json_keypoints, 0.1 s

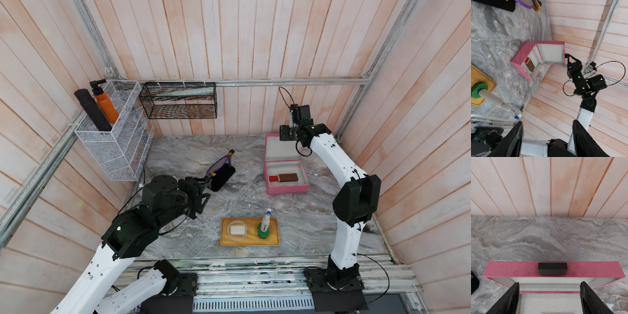R 543 -193 253, 74 3 -67, 4 -100 -1, 61. L 205 140 355, 69 -57 -45, 47 -13 87, 50. Camera -115 59 895, 63 -1 -78, -3 -100 -1
{"right": {"points": [454.4, -196.7, 334.0, 541.3, -152.2, 253.3, 544.4, -233.3, 252.7]}, "left": {"points": [123.2, 208.2, 409.0, 221.9, 135.3, 385.1, 189.0, 144.3, 324.1]}}

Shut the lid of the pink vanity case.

{"right": {"points": [466.7, -198.3, 322.6, 550.1, -154.2, 237.9, 553.3, -236.0, 237.9]}, "left": {"points": [123.2, 208.2, 409.2, 221.9, 135.4, 385.3, 189.1, 144.3, 324.4]}}
